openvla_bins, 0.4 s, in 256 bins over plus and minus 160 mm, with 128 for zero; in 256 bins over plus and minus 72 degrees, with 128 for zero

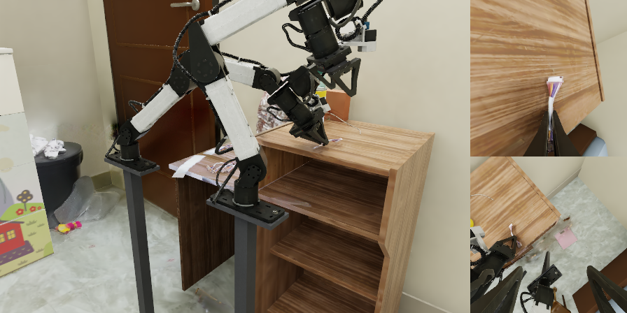R 243 -159 804, 47 79 38, 19 34 -92, 94. L 258 -45 1020, 69 69 22, 53 -28 -80, 6. Camera 523, 0 -94 -35

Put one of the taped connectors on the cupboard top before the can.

128 128 128 128 128 128 255 128 129 128 128 129 128 0
